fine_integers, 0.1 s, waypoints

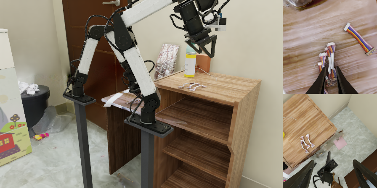R 135 -416 394, 37 -31 -88, -64 -77 0, 94. L 333 66 35, 39 -11 -92, -29 -96 -1, 25. Camera -644 -741 523, 73 59 -35, 63 -77 0
13546,-41587,39389,27113,-9827,6970,9400,33282,6610,3460,29942,-4400,6314,2515

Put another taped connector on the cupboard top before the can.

13576,-41589,39423,27215,-9627,7008,9400,32877,6265,3295,29922,-4441,6287,2548
